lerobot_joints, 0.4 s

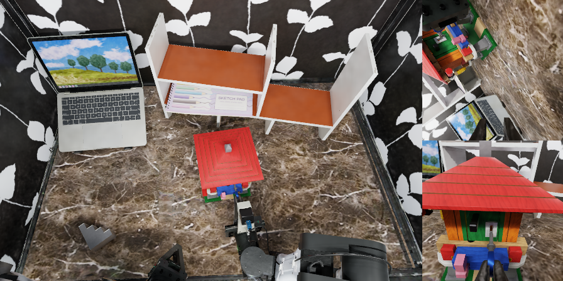R joints 76 109 20 83 68 5, 227 -45 114, 99 12 -4, 12 -99 3, 5. L joints -105 64 40 -64 -55 23, 95 119 148, 78 -22 -58, -43 49 -76, 19. Camera 22 40 818, 49 -2 -87, -3 -100 1
{"right_j1.pos": 75.9, "right_j2.pos": 109.3, "right_j3.pos": 20.1, "right_j4.pos": 82.6, "right_j5.pos": 68.2, "right_j6.pos": 4.6, "right_grip.pos": 6, "left_j1.pos": -104.9, "left_j2.pos": 64.4, "left_j3.pos": 39.5, "left_j4.pos": -64.2, "left_j5.pos": -54.8, "left_j6.pos": 22.8, "left_grip.pos": 20}

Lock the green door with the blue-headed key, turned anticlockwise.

{"right_j1.pos": 76.0, "right_j2.pos": 108.7, "right_j3.pos": 20.3, "right_j4.pos": 84.6, "right_j5.pos": 68.3, "right_j6.pos": 4.0, "right_grip.pos": 0, "left_j1.pos": -104.9, "left_j2.pos": 64.4, "left_j3.pos": 39.5, "left_j4.pos": -64.2, "left_j5.pos": -54.8, "left_j6.pos": 22.8, "left_grip.pos": 20}
